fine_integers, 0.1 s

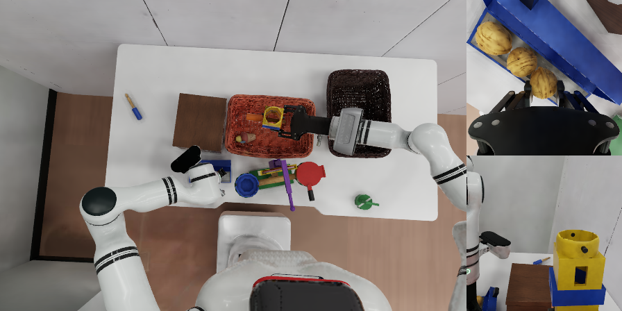R 430 4 259, 18 88 -43, 98 -13 14, 44. L 263 182 36, -1 0 -100, 68 -74 0, 27. Camera 275 115 955, 8 1 -100, 5 -100 -1
43011,429,25878,-16213,-15508,-11611,4401,26270,18248,3608,29255,11389,-117,2712

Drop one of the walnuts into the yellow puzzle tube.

43014,441,25850,-16212,-15516,-11623,0,26624,18117,6634,29342,11272,-1,0
